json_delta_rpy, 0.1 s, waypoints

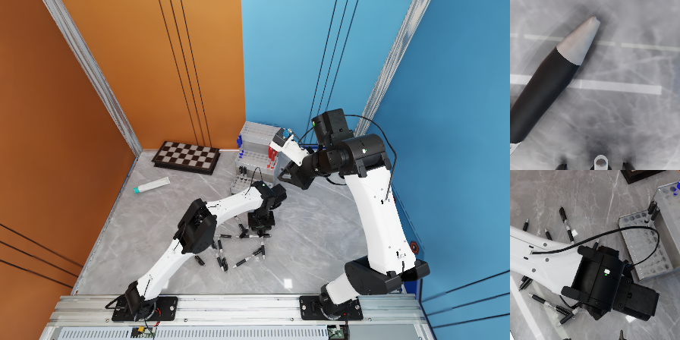R 264 -138 397, 36 56 -74, 83 -56 -2, 27. L 276 -79 14, -11 1 -99, 7 -100 -2, 32. Camera -126 -55 878, 65 0 -76, 0 -100 0

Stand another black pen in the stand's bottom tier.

{"right": {"position": {"x": 0.2, "y": -0.4, "z": 0.0}, "rotation": {"roll": -0.3, "pitch": 0.0, "yaw": 0.0}, "grip": 0.29}, "left": {"position": {"x": 0.0, "y": -1.2, "z": 7.3}, "rotation": {"roll": -1.7, "pitch": -0.9, "yaw": 0.1}}}
